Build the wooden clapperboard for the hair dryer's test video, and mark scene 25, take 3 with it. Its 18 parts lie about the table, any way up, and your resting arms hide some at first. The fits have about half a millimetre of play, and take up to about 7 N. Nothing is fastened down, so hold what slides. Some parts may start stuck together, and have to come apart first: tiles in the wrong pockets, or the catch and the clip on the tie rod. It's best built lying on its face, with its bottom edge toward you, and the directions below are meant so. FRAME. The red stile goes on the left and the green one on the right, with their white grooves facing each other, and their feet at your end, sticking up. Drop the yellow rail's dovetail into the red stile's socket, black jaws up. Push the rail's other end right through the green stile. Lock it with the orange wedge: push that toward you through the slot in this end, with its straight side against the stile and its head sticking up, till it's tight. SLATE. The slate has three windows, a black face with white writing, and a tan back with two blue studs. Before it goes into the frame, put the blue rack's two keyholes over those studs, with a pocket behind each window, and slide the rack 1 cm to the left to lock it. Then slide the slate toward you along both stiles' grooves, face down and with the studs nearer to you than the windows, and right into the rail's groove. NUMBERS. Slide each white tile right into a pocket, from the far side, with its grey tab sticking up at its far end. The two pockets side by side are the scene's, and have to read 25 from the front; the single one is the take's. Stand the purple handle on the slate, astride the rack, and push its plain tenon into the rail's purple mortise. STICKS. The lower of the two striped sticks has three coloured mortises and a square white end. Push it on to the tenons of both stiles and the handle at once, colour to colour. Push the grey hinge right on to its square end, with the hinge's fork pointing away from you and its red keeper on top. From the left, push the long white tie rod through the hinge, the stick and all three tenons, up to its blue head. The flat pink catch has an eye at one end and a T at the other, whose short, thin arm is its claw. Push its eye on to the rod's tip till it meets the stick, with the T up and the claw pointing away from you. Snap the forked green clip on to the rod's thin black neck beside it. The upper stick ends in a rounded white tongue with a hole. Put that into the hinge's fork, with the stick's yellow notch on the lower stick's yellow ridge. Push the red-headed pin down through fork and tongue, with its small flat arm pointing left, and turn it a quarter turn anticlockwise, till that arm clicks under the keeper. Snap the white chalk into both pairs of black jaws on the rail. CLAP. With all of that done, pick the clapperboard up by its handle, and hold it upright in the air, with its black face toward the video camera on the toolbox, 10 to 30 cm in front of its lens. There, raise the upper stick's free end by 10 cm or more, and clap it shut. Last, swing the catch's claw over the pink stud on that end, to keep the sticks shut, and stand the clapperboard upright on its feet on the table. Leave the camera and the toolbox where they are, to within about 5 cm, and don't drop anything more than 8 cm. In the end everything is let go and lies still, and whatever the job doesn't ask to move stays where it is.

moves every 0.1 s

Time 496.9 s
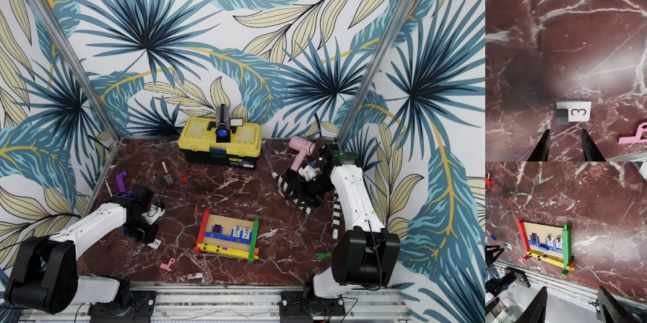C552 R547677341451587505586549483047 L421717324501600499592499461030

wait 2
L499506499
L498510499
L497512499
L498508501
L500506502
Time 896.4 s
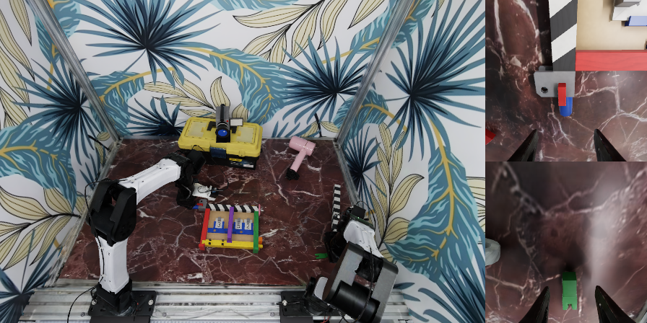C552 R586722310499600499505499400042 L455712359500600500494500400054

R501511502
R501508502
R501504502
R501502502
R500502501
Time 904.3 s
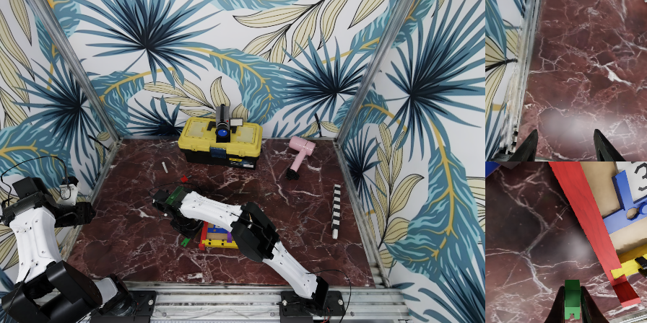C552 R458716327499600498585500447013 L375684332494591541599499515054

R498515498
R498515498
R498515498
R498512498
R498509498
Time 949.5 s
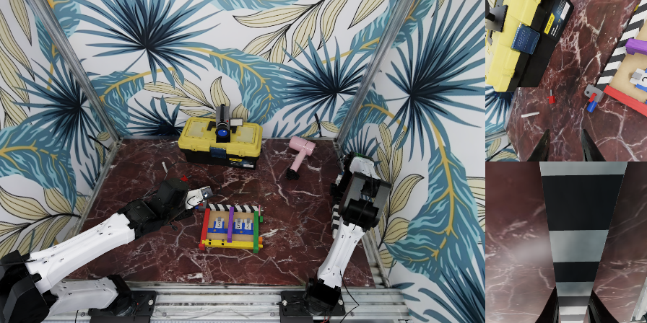C552 R605723360495598481596499473023 L461680349522568570537561430030

R500503501500501500489
R500503501500500500489
R500503501500500500489
R500503501
R500503501
R500503501
R500503501
R500503501
R501503501
R501503501
R501502501
R500502501
R500502501
R500502501
R501502501
R501502501
R498488500500501500490
R496474500
R481471499500507501490
R468469497501512501490
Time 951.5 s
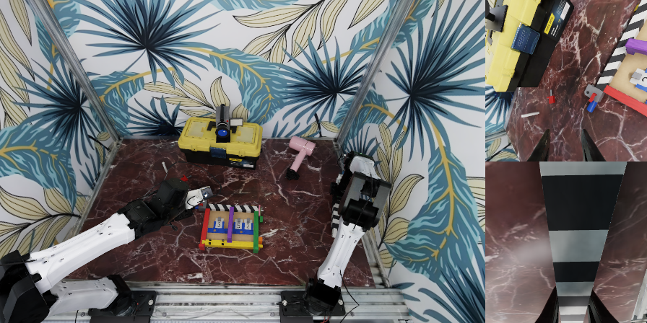C552 R604723361495598481595499469024 L461680349522568570537561430030

R456469493501514502490
R448466492501516502490
R448464493503518502490
R450465494503520501490
R451466493503522501490 L509501497502500505522
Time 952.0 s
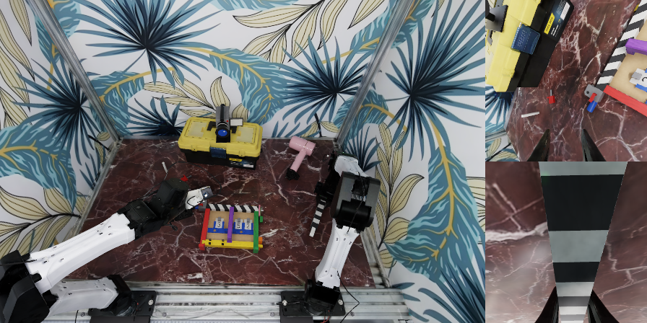C552 R586721359490597480588500453024 L461680349521568570537561430035

R452467494503523502490 L519501495503500510522
R455468494503522502490 L524501494504500513513
R456468493502522502490 L523500495506498515500
R455468492501523502490 L519500495508496516500
R458469492501521502490 L515500496508495515500
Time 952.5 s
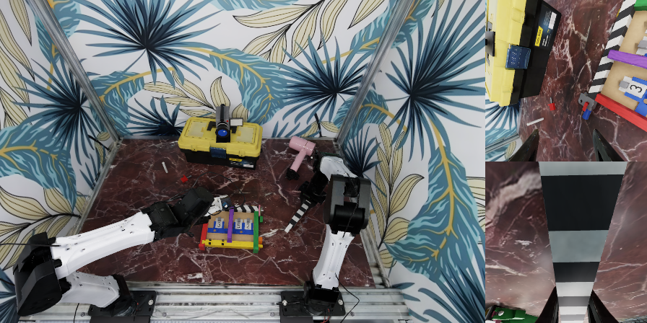C552 R569718357484597481574499433024 L474682345515567572522569431052

R457469492500522502490 L515503496510495516500
R456469491499523503490 L515504496512494516500
R461470492499520503490 L514503497511494514500
R459470491498521503490 L516504496513495514500
R458469490497522503490 L516503496515495514500
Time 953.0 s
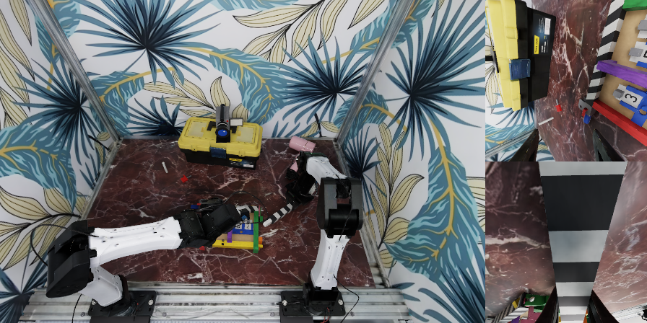C552 R553715355478596481557497418024 L484686342504561579509579439052

R461470490497520502490 L514502497514495513500
R459469489496520502490 L517504495515496512500
R458469489495521502490 L517504495516495512500
R461469490495519503490 L516504495516496511500
R459468490494519503490 L518506493517496511500
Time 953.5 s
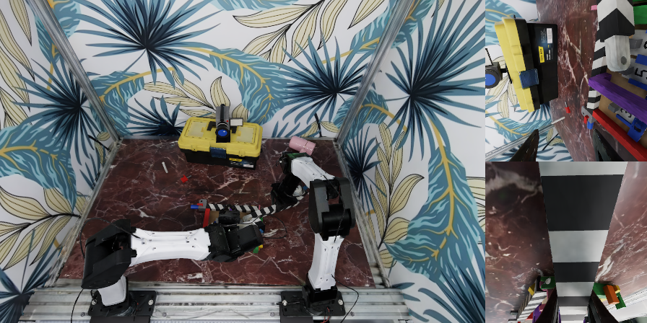C552 R537714353473594478539489408024 L495692338497548587496587451052

R458467491494520502490 L517507493518496511500
R459467492494519502490 L517506494518497509500
R460468490492517502490 L513505498516497508500
R465471490492516502490 L508502502515497507500
R470473490491514501490 L507499506513497505500
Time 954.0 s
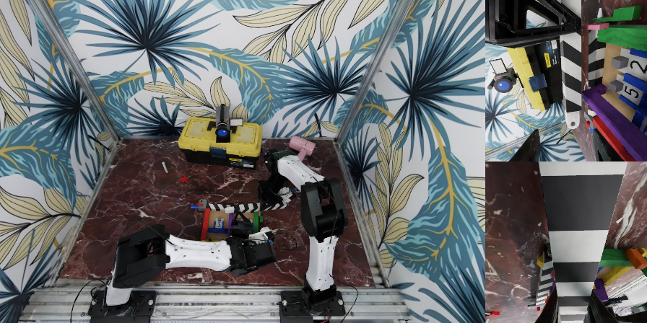C552 R522709352467592478521484404024 L502697336492535593487593465052

R474478488491512501490 L506498505512498504500
R479480487491510500490 L506499503510499504500
R486481488493508500490 L504498502509499504500
R492480490495505500490 L502498505507499504500
R496481491497503501490 L499498507505498504500
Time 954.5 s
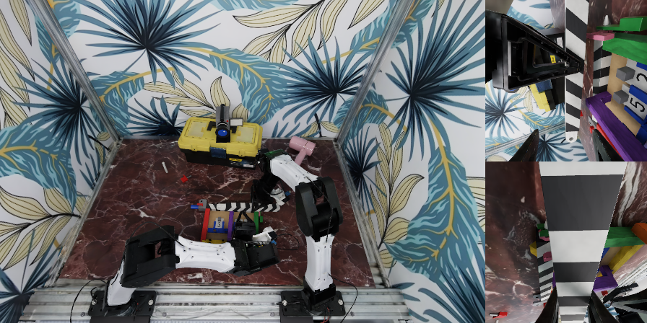C552 R516708351465590475511478403024 L505698337492528596486595471052

R498481491 L497499509505498504500
R498482491 L496501510504498504500
R498482492 L494502511504498504500
R499483493 L492504512503498504500
R499484494 L491505508503498505500
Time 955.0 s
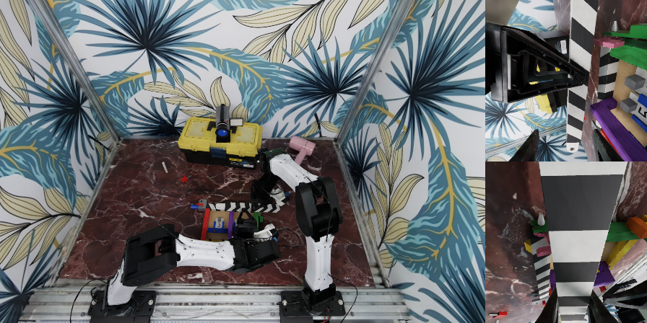C552 R515707350465590473510475404024 L506698340493527596487595473052

R500487496 L492504505502498505500
R500490498 L493503502502498504500
R500494500 L492503502502498504500
L492503502502498504500
L492504502502498504500
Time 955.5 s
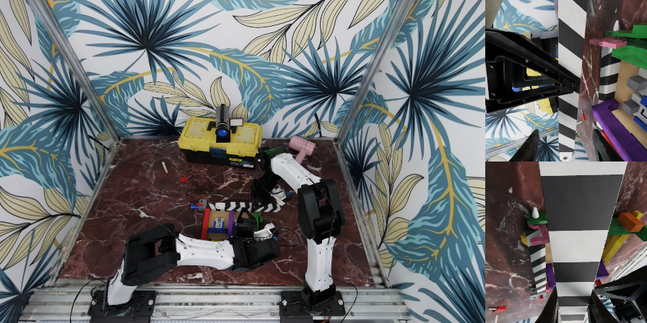C552 R515703349464589473511475404024 L506698341493526596486595473052

L492503501502498504500
L494503502502498503500
L496502501
L498502500
hold
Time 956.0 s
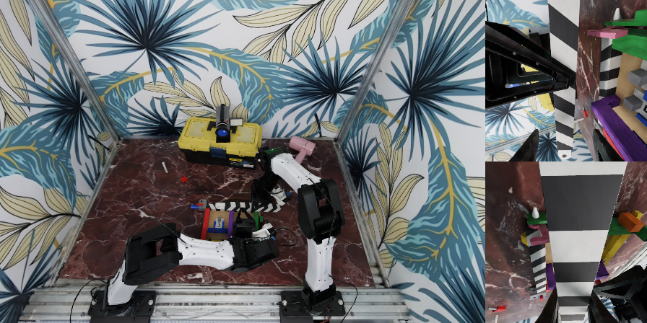C552 R515703349464589473511475404024 L505698341490524597484595475052

hold
hold
L500501505
L500502509
L499503511
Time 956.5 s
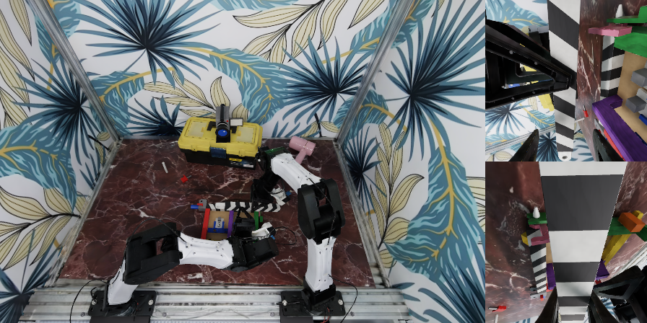C552 R515703349464589474511476404024 L504699343489523597483595475052

L501502509
L503502507
L504502506
L504503508
L503504509
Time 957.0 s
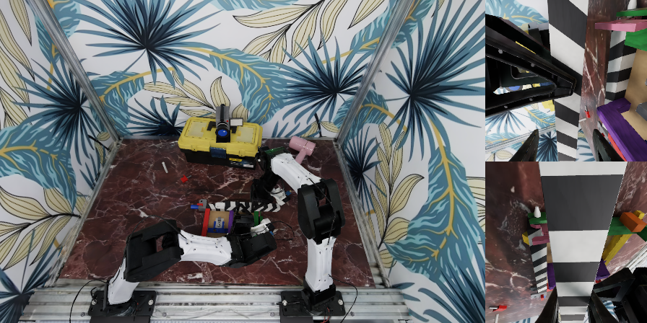C552 R515703349464590474511476403024 L503699346488522597483596476052

L504504508498502499500
L505504504498502499500
L506503501497503499500
L506503500497503498500
L506502500498503498500
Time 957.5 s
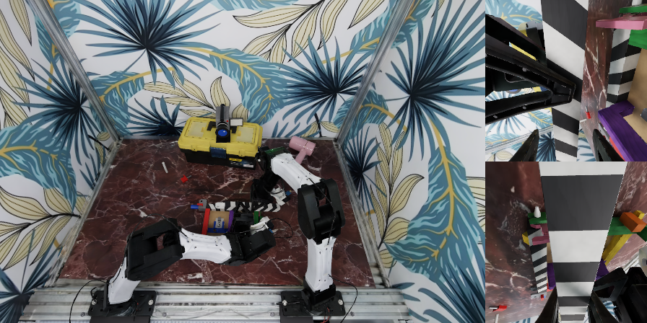C552 R515703349464590474511476403024 L503699347488522597483595476052

L505502500498502498460
L504501500498502498460
L503501500499501499476
L503501500499501499490
L502501500499501499490
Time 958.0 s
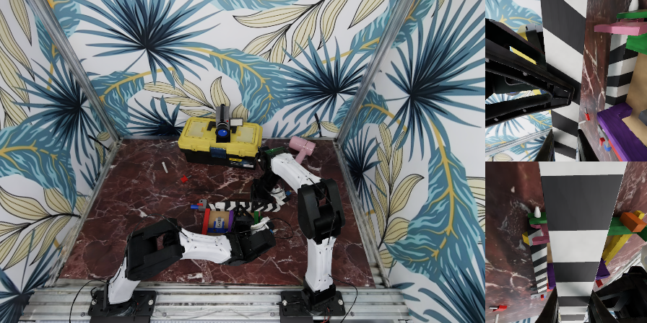C552 R515704349464590474511476403024 L503700347489523597483595475021

L503500499499501499490
L502501499
L502500500
L502500500
L502500500
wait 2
R500500500500500500517
R500499500500500500517
R500498500500500500513
R501497501 L498496500
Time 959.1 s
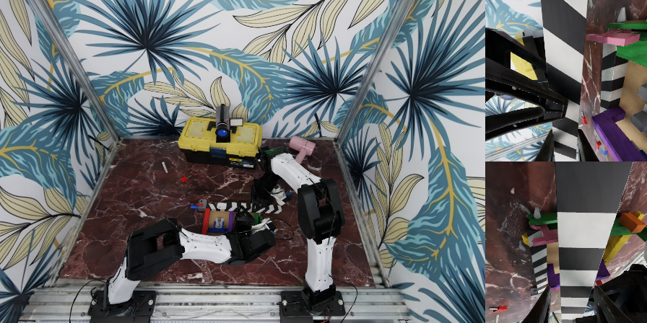C552 R516704349464590474510476403039 L505701347492526596483595473021

R503491502 L497495500502498501490
R505485504 L497495500502498501490
R508478506 L497495500503498500490
R510475508 L498495501503498500490
R511477506 L499495501502498499490
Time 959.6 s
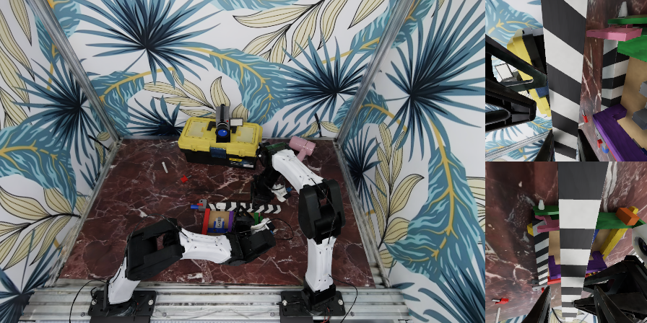C552 R516698351464590475511477403039 L504701347490525596482595473021

R511485503 L500496500
R510488502 L501497500
R509490501
R508489504
R509491504
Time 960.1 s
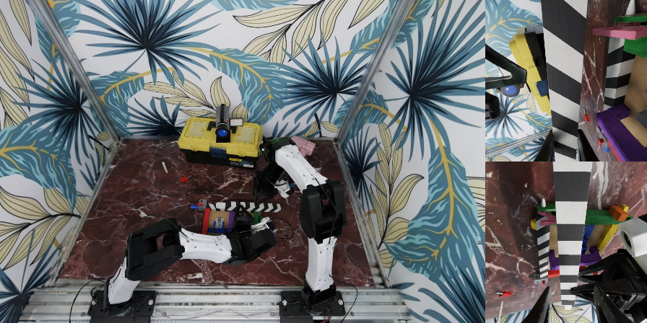C552 R518693352463590475512477403039 L504700347489524596483595474021

R509492504
R509493504
R508494504
R507498503
R506502502497500498500
